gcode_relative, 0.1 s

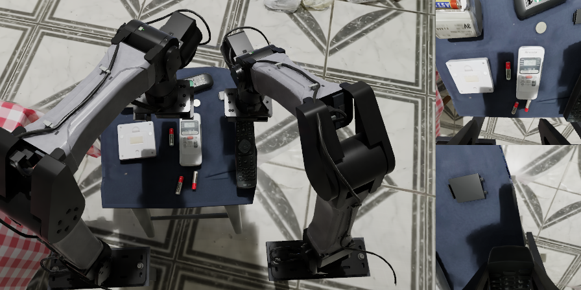R 327 -96 22, 8 5 -100, -1 -100 -5, 42. L 288 73 133, 5 6 -100, 0 -100 -6, 66. Camera -43 -28 814, 36 0 -93, -4 -100 -1

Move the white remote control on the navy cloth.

T1 G91 G1 X0.6 Y0.0 Z-1.6 A0.0 B0.0 C0.0 S22.1
T2 G91 G1 X0.0 Y0.0 Z0.0 A0.0 B0.0 C0.0 S66.2
